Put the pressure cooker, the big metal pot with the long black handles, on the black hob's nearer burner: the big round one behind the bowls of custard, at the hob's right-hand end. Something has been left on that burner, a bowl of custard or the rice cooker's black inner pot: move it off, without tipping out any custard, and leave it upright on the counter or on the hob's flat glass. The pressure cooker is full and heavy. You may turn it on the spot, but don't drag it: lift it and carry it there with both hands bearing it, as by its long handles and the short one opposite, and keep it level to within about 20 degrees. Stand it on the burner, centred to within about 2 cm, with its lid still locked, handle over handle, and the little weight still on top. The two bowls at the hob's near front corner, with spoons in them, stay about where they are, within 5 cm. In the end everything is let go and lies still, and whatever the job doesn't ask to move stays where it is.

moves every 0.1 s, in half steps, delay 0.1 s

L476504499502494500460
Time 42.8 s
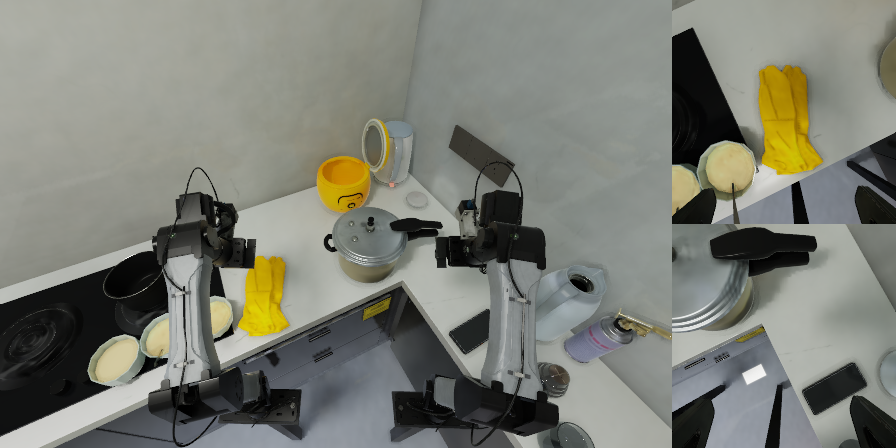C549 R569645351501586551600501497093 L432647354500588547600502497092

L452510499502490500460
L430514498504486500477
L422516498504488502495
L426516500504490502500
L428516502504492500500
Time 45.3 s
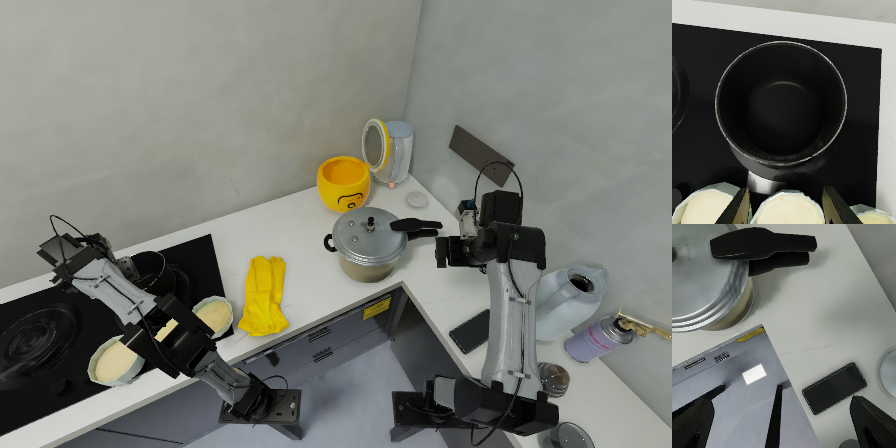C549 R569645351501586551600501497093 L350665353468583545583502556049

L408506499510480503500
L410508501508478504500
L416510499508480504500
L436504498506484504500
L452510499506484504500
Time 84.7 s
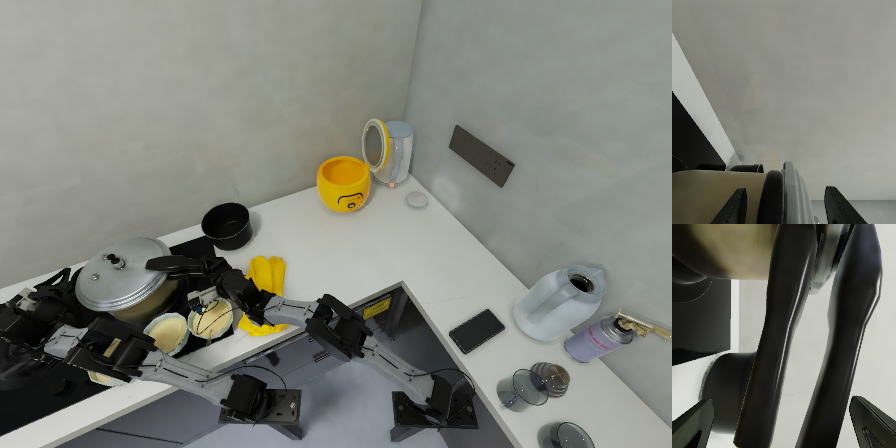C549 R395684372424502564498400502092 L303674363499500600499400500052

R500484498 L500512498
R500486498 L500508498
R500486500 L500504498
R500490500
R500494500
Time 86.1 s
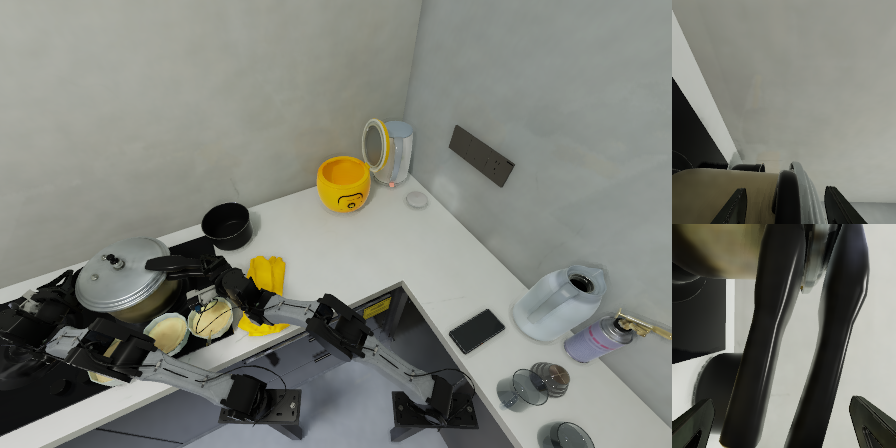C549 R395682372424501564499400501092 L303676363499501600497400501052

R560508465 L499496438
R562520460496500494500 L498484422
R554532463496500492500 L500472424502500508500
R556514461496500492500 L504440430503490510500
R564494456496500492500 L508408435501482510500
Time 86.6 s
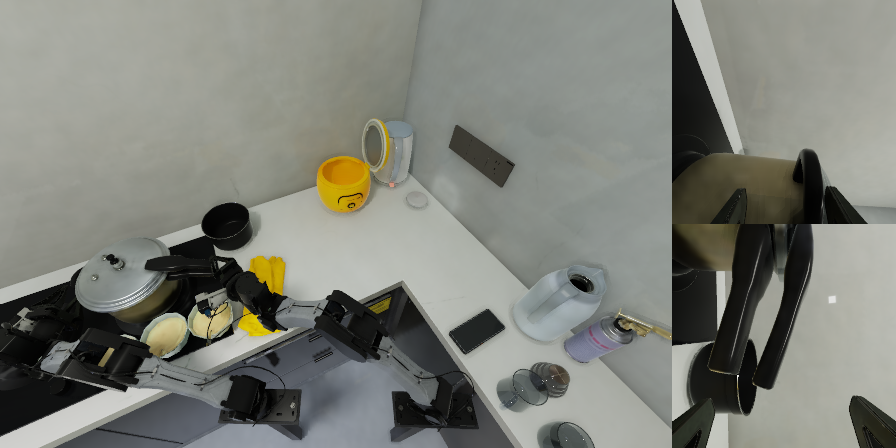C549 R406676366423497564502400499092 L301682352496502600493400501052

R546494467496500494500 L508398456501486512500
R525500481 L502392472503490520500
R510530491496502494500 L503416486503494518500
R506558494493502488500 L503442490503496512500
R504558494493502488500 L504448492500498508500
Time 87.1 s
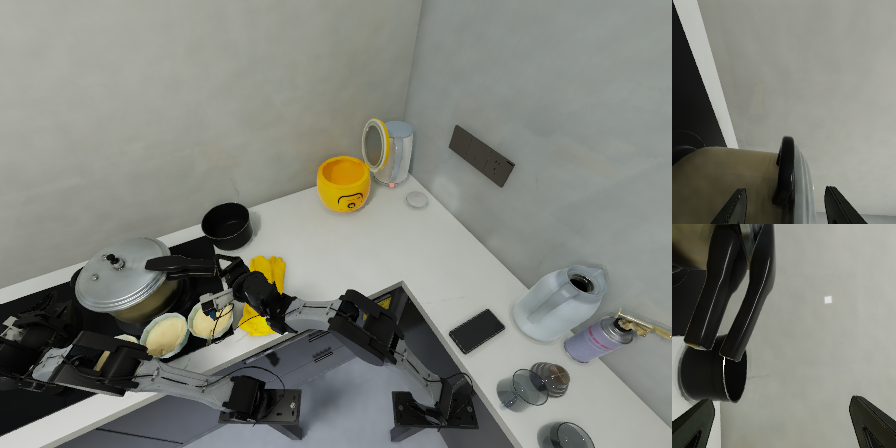C549 R412668362423495564504400498092 L301677346491502600493400501052

R504556496493502488500 L504444492503498510500
R502546498496502492500 L504446492503498510500
R502536500496500494500 L502456492500498508500
R500530502496500494500 L502478494
R498524502
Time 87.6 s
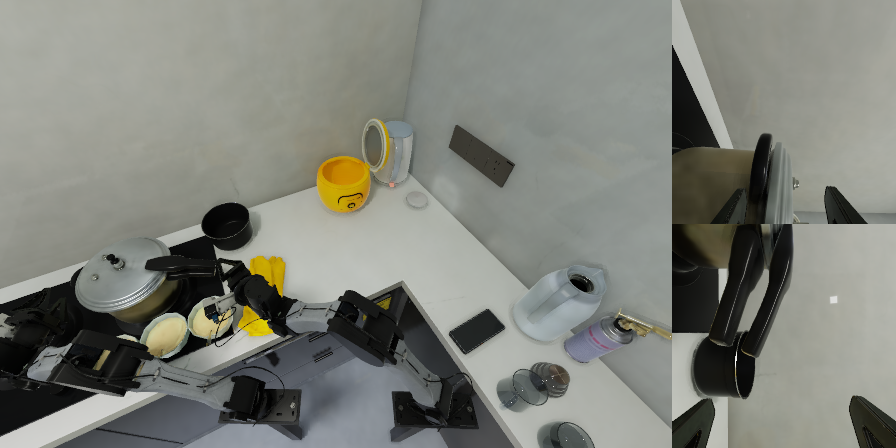C549 R413672361423499564501400499092 L302670345490501599497400500052

R498520502 L498506500
R498518502 L498506502
R498518502 L498506500
R498516500 L498504500
R498510500 L498504502
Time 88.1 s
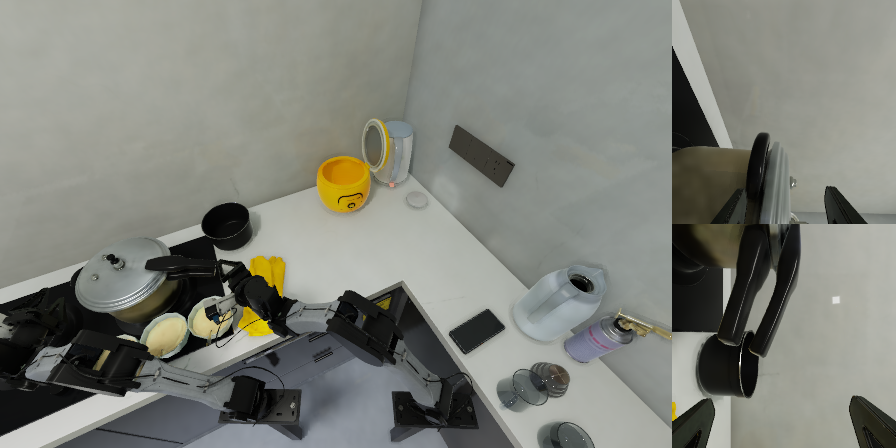C549 R413674361423500564500400500092 L302670345489501599497400500052

L498504502
hold
hold
hold
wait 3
L500504500
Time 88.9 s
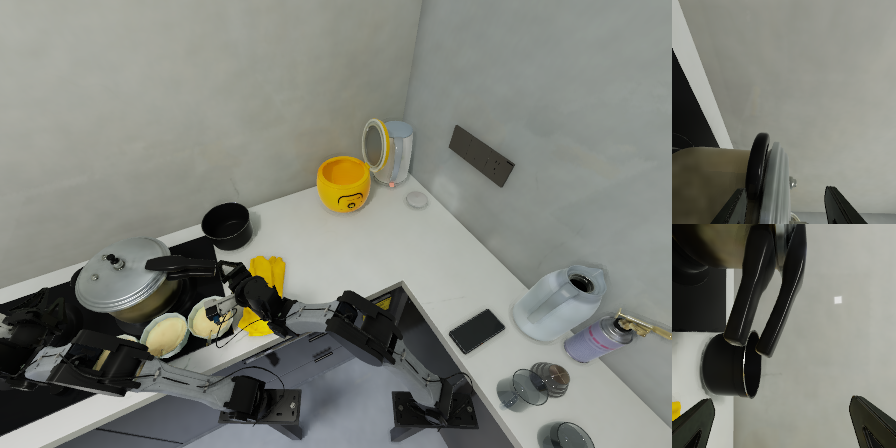C549 R413675361423501564499400501092 L302669345489501599498400501052

L500506500
L500506500
L500506500
L498506500
L498506500
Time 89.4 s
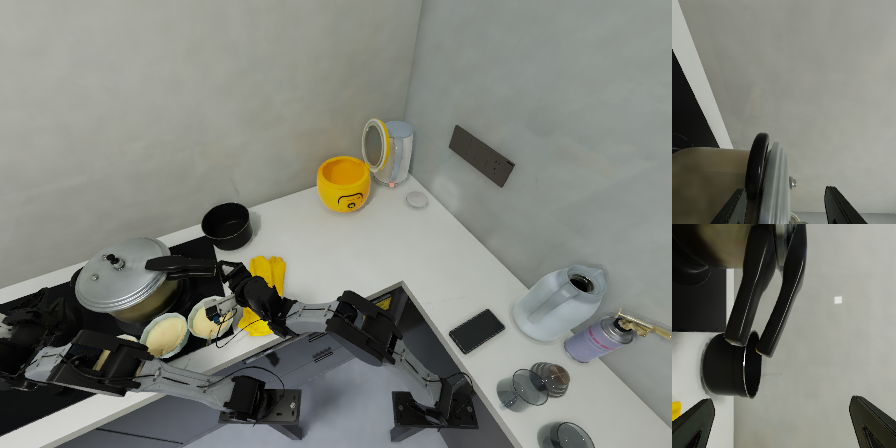C549 R413675361423501564499400501092 L302669345489501599498400501052

L500506500
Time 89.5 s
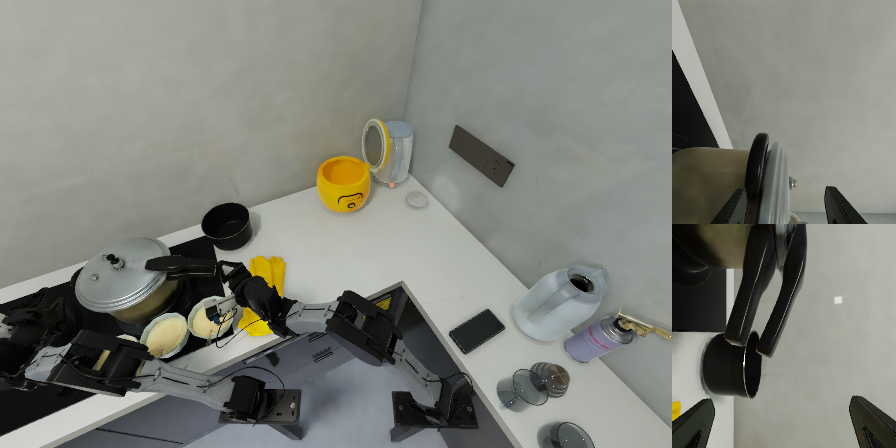C549 R413675361423501564499400501092 L302669345489501599498400501052

done
